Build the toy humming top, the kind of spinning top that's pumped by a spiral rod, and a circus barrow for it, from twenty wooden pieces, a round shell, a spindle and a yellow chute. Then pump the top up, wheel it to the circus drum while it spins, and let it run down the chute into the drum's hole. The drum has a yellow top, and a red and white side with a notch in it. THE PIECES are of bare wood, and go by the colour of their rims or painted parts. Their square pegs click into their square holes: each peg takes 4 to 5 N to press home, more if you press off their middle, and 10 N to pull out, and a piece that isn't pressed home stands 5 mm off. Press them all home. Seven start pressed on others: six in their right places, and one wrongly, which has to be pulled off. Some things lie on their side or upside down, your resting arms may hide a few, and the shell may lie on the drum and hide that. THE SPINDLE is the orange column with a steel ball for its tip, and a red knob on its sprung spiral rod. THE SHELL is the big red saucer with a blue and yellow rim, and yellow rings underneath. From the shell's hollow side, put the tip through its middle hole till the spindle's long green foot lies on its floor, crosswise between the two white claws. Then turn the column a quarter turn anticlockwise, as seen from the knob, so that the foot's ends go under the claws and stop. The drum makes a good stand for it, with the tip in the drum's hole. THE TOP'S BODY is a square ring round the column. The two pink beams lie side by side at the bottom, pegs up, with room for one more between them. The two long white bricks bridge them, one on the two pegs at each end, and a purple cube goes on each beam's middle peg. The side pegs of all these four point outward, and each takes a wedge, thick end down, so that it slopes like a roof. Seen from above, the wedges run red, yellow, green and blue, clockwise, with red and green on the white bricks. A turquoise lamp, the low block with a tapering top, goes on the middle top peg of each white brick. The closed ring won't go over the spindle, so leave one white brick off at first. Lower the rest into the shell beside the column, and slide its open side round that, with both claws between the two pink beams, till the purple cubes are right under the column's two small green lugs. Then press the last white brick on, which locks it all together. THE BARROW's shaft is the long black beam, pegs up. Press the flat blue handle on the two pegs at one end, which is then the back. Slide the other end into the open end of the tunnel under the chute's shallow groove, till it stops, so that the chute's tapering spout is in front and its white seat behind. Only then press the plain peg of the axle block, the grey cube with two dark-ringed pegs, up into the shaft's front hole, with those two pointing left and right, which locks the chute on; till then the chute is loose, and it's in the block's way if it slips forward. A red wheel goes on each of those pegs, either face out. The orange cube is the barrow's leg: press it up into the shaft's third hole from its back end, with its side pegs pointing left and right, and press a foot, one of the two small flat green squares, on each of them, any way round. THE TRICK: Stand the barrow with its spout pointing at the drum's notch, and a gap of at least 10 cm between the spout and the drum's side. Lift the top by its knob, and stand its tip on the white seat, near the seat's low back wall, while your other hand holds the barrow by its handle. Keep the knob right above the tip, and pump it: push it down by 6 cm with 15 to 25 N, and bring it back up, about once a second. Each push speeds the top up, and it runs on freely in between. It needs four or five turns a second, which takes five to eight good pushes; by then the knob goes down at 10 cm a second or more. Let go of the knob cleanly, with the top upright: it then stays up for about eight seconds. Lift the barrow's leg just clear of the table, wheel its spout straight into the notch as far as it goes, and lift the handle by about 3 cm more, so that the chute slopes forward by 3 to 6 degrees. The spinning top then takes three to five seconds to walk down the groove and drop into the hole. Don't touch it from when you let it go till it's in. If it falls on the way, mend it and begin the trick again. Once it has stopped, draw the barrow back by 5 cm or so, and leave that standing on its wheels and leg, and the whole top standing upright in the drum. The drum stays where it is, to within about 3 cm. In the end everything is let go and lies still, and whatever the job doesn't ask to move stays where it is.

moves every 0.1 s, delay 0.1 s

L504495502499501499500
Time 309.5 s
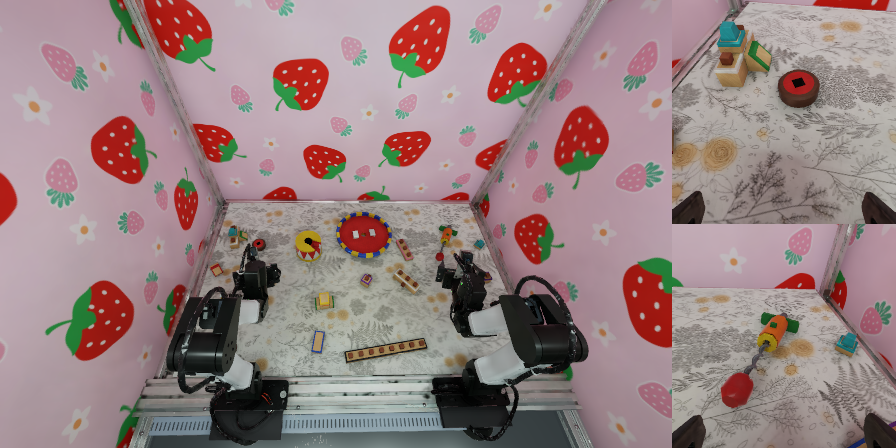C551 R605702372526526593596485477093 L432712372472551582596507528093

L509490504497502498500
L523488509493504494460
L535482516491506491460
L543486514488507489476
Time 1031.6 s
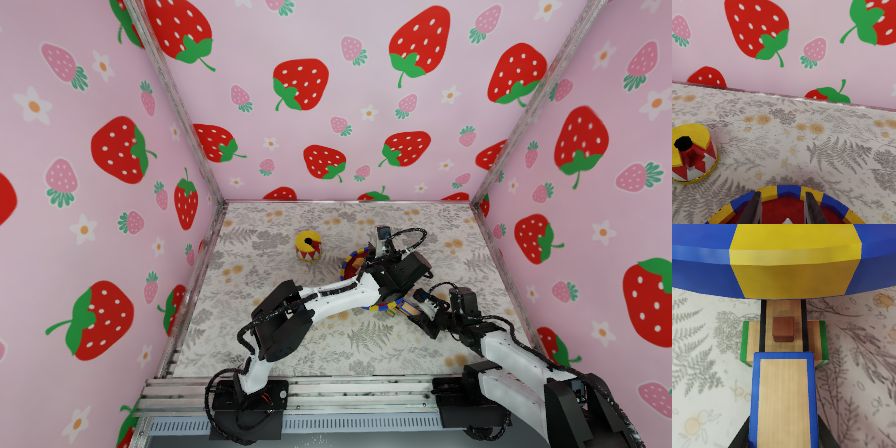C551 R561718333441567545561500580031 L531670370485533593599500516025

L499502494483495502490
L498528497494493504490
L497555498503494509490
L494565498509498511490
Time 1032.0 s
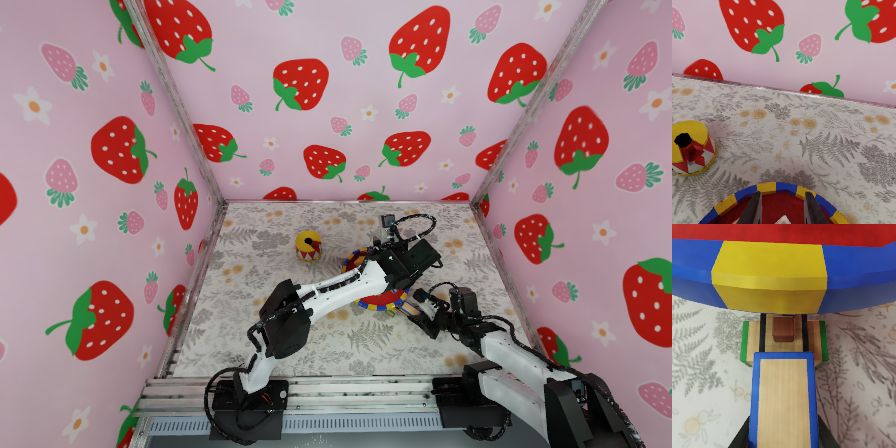C551 R561718333441567545560500580031 L531665371481533592597496522025

L500575499508503512490
L508572499500506513490
L513545497487512511490
L514519495477516508490
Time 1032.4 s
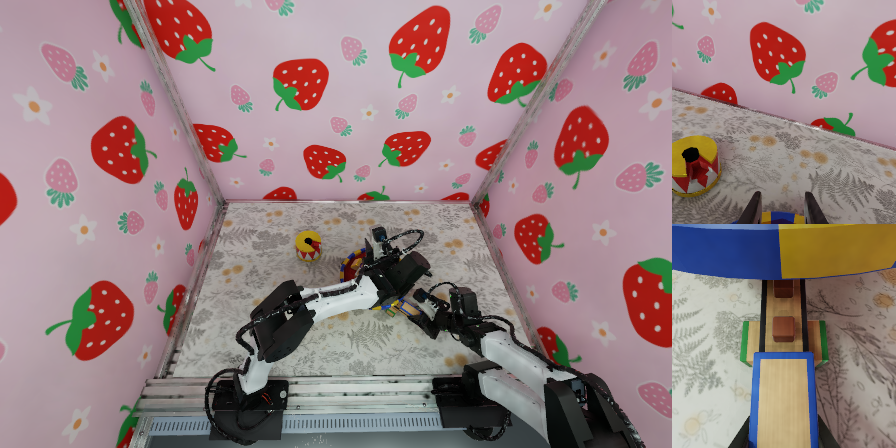C551 R561718333441567545560500580031 L527668371475517595596490527025

L509493492477516507490
L504465490483513504490
L500479492484503502490
L498502494483494502490
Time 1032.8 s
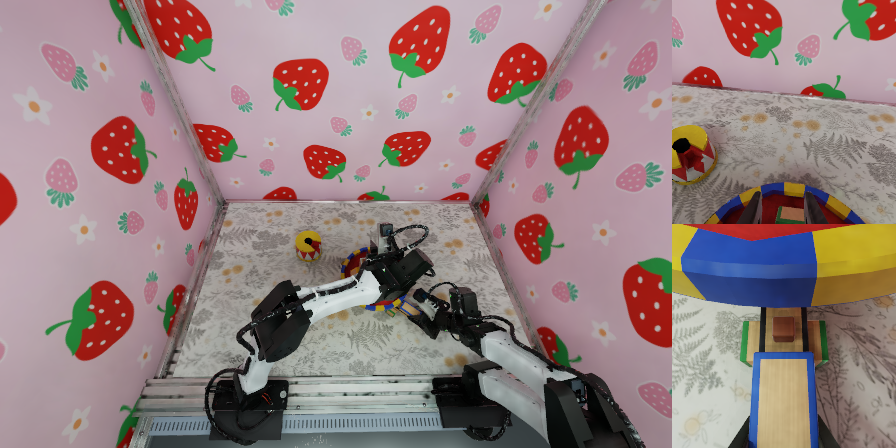C551 R561718333441567545561500580031 L531666370487535593599501514025

L498528497493493504490
L497555498503494509490
L493566497509498511490
L500575499508503512490
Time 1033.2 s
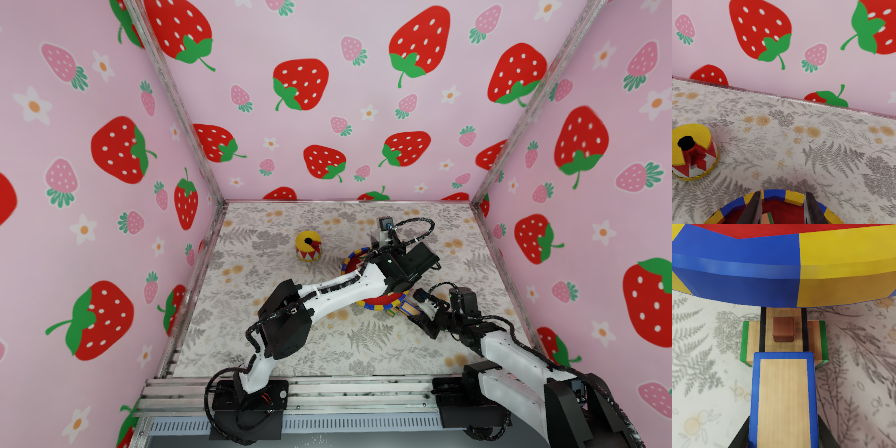C551 R562718333441567545560500580031 L528665371477526594597493525025

L507571499500506513490
L513544497487512510490
L514517495477516508490
L509491492477516507490
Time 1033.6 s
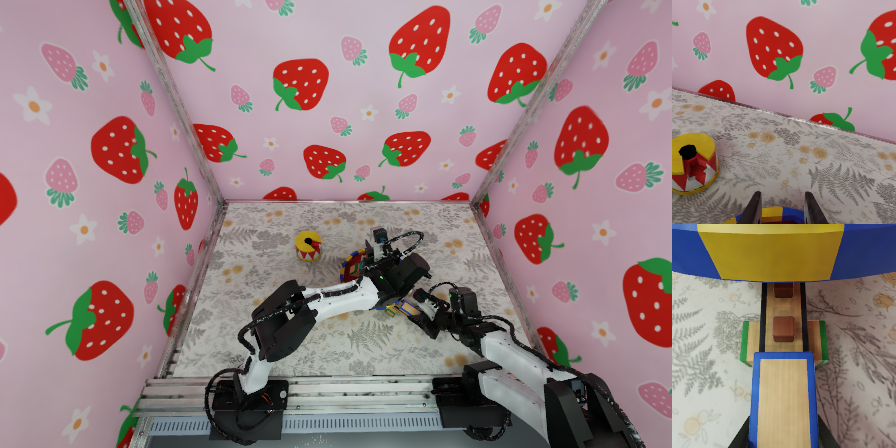C551 R562718333441567545560500580031 L529672371480524595598495522025

L504463490484513504490
L500479492485502502490
L498502494483494502490
L498528497493493504490
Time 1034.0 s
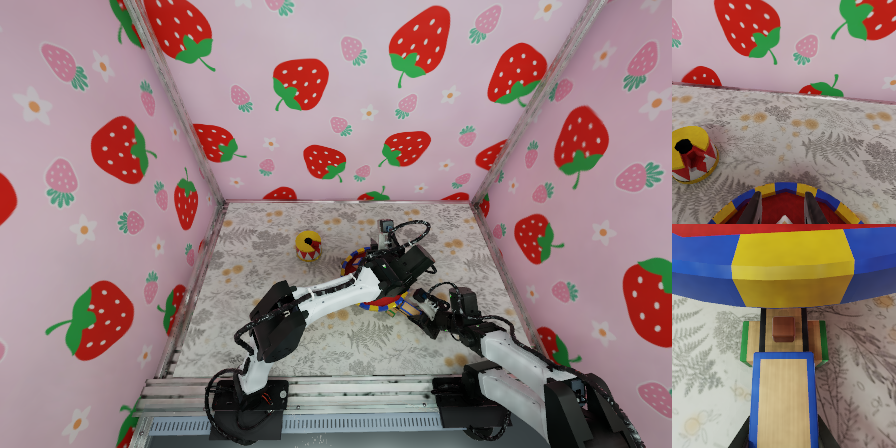C551 R561718333441567545561500580031 L532663370486537592599499516025

L497554498503494509490
L493564497509498511490
L500573499508503512490
L507546497495509508490
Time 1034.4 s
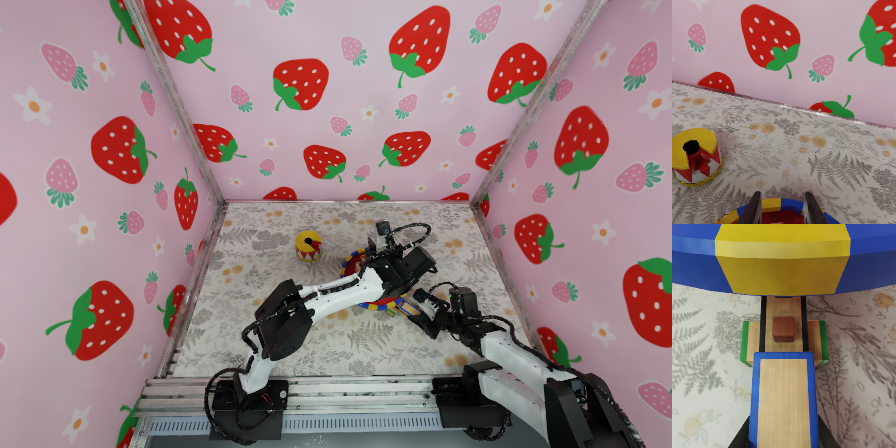C551 R562718333441567545560500580031 L527667371475521595596492527025

L512518496482514505490
L511493493479516506490
L506465491484513504490
L502481493485503502490
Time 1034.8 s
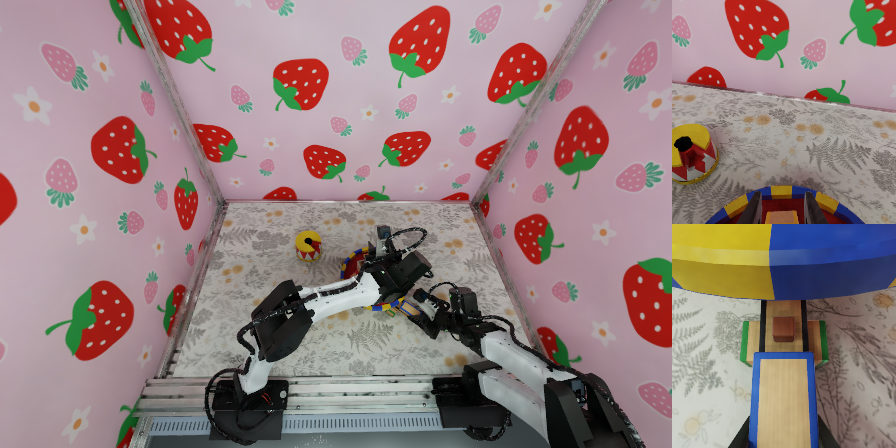C551 R562718333441567545561500580031 L531669370485533593599500516025

L499503494483495503490
L498529497494493505490
L497556498503495510490
L494566497509498511490
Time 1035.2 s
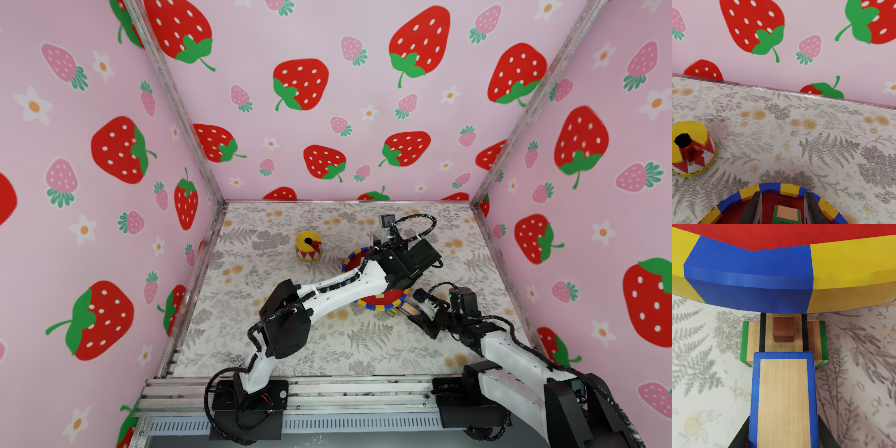C551 R562718333441567545560500580031 L531665371480533592597496522025

L501575499507503512490
L509570499500506513490
L513542497488512510490
L513514494477516507490
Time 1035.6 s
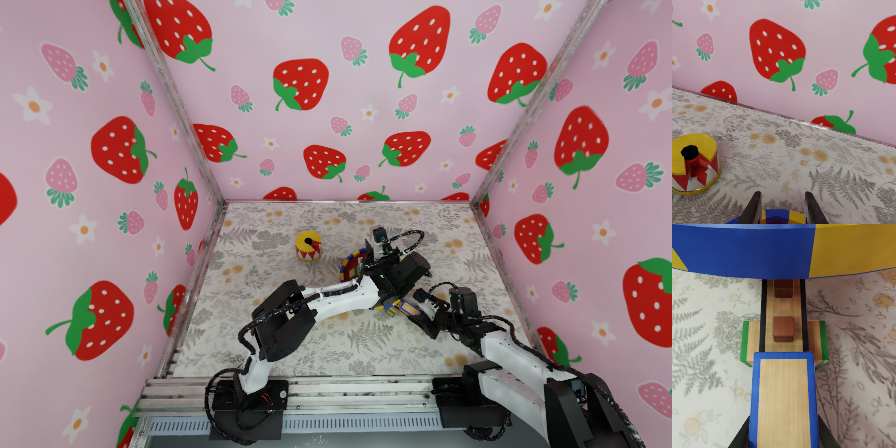C551 R562718333441567545560500580031 L527670371476518595596492526025

L508487492478516506490
L504458490485513503490
L499475492486502501490
L498500494483494502490
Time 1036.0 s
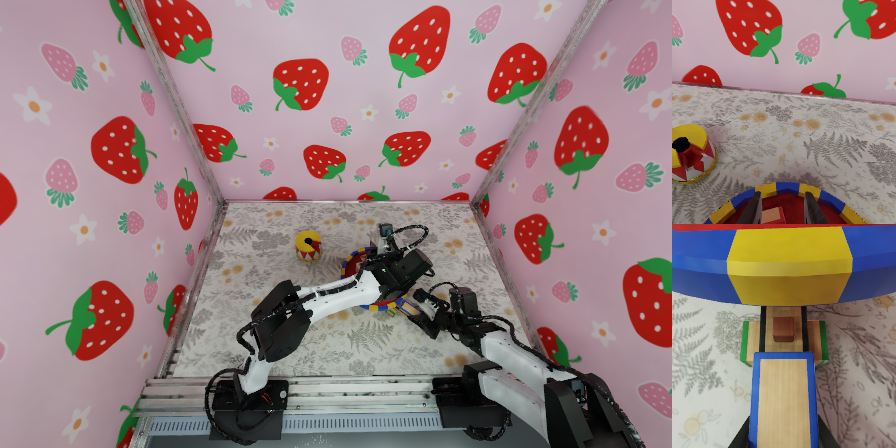C551 R561718333441567545561500580031 L531668370486534593599501515025

L499527497493493504490
L497554497503494509490
L494564497509498511490
L500572499508503511490
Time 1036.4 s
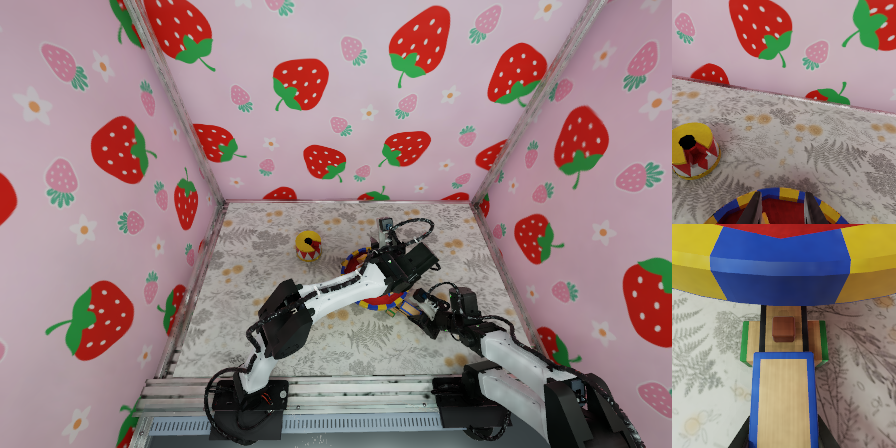C551 R561718333441567545561500580031 L529666371479530593597496523025

L507543497495509508490
L511515495483514505490
L515489496480516506490
L515459498486513503490
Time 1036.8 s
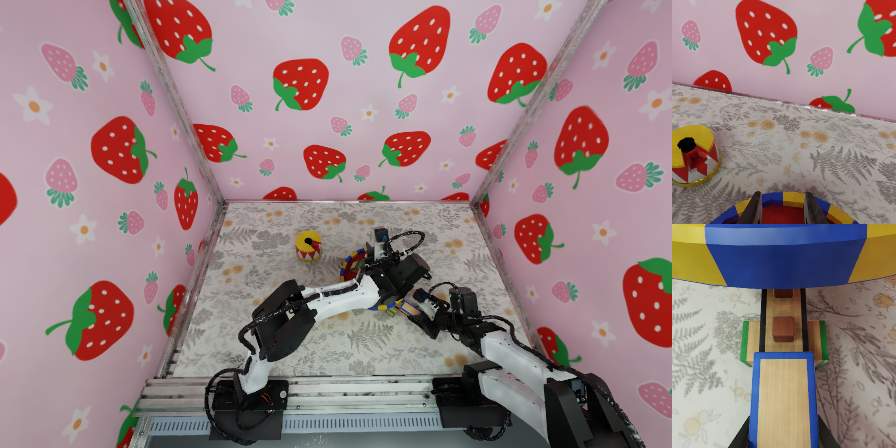C551 R561718333441567545561500580031 L529672370483530594598500518025

L509460499492508500490
L503475498495505501490
L498492496496504503490
L498495497497503502490
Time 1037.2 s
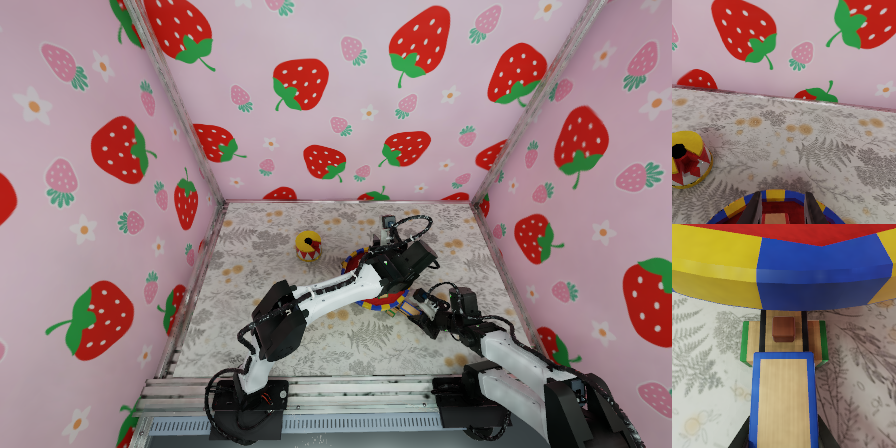C551 R561718333441567545561500580031 L532664371488535593599499513025

L498492498498502501490
L498492498
L498490498
L499489499
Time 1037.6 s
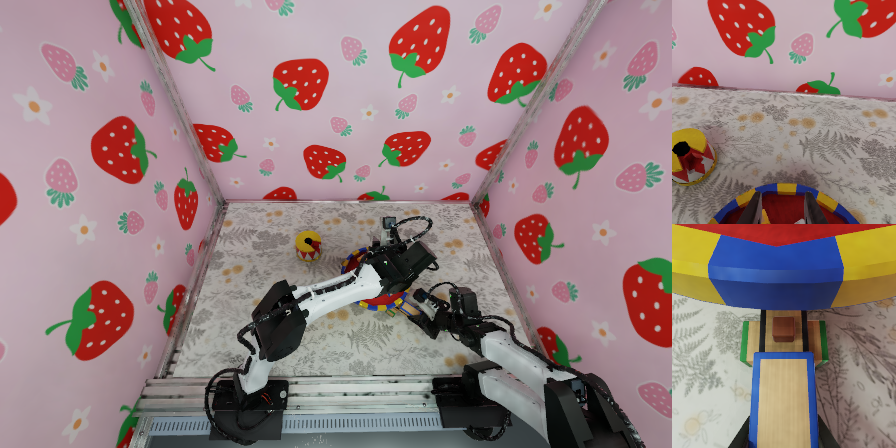C551 R561718333441567545561500580031 L532665370488537592599503512025

L500488500
L500491501
L501496501
hold
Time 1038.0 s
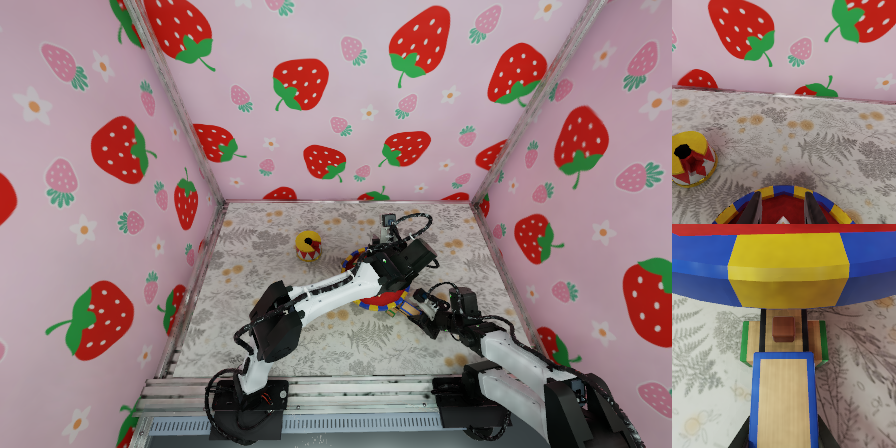C551 R561718333441567545561500580031 L532662370489537592599501511025

L501502500
L501502500
hold
hold
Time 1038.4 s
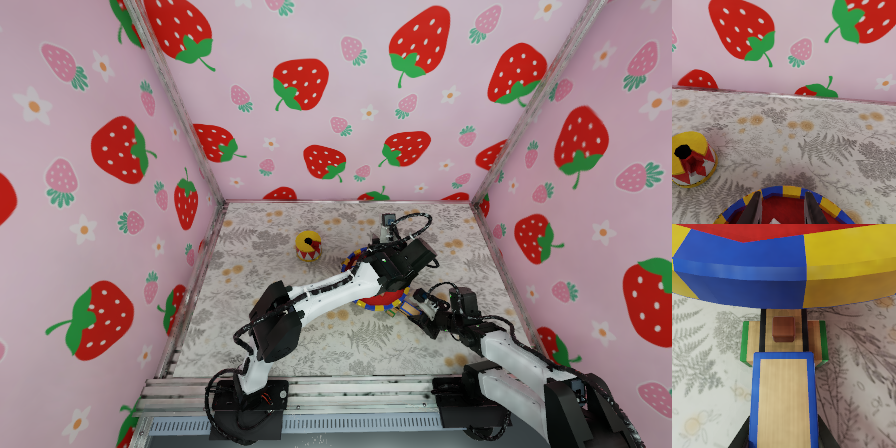C551 R561718333441567545561500580031 L532662370489537592599501511025

hold
hold
hold
hold
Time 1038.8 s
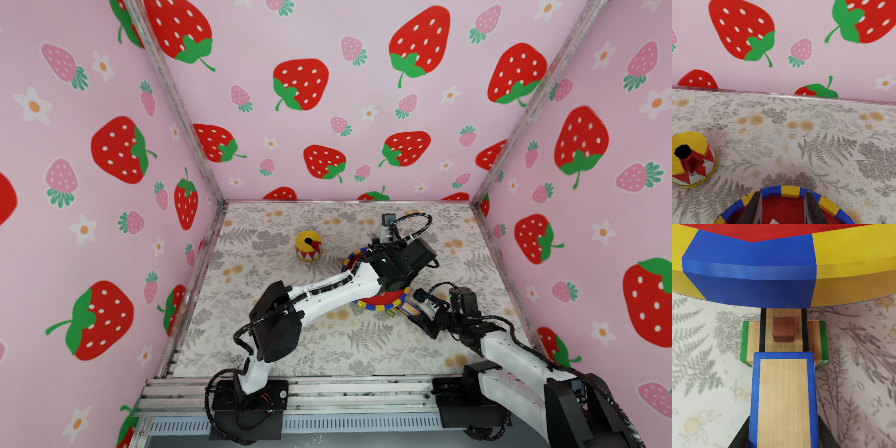C551 R561718333441567545561500580031 L532662370489537592599501511025

hold
hold
hold
hold
